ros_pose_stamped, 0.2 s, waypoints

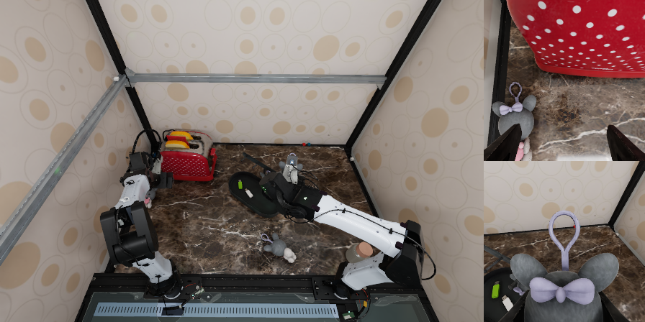R 318 -115 280, 89 -26 -37, -24 -97 9, 58. L 396 413 130, 58 -2 -82, -2 -100 1, 88. Camera -139 71 893, 65 -1 -76, 0 -100 2
right_pose: {position: {x: 0.3181, y: -0.1152, z: 0.2795}, orientation: {x: 0.824, y: -0.076, z: 0.551, w: 0.107}}
right_gripper: {position: 0.0584}
left_pose: {position: {x: 0.3956, y: 0.4126, z: 0.1297}, orientation: {x: 0.953, y: -0.006, z: 0.303, w: 0.009}}
left_gripper: {position: 0.0875}

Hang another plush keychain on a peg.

right_pose: {position: {x: 0.3166, y: -0.0769, z: 0.2755}, orientation: {x: 0.787, y: -0.090, z: 0.598, w: 0.124}}
right_gripper: {position: 0.0481}
left_pose: {position: {x: 0.3771, y: 0.4474, z: 0.1192}, orientation: {x: 0.971, y: 0.030, z: 0.239, w: -0.001}}
left_gripper: {position: 0.0881}
